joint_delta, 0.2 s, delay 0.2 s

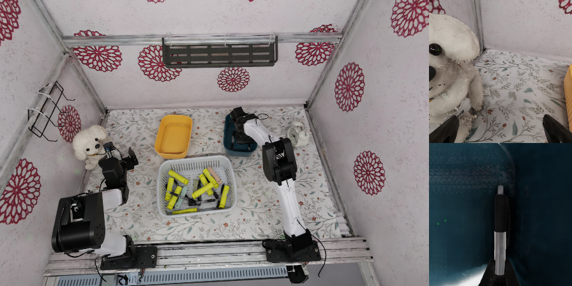R joints 19 141 117 -54 21 19, 514 -206 21, 29 -29 -91, -10 -96 27, 9. L joints 7 87 26 45 -9 -4, 395 383 130, 91 27 -30, 29 -96 1, 92. Camera -113 1 951, 55 -3 -83, -4 -100 1

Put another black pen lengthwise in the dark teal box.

R508496484524518504512
